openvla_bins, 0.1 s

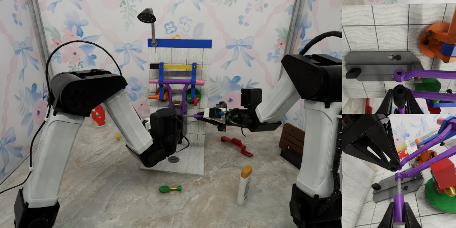R 110 9 784, -92 -3 40, 8 -99 11, 14. L 18 17 773, 16 -40 90, 1 -91 -41, 18. Camera 484, 1 -92 -40

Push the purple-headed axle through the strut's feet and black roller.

128 128 128 129 127 128 0 128 128 128 128 128 128 9
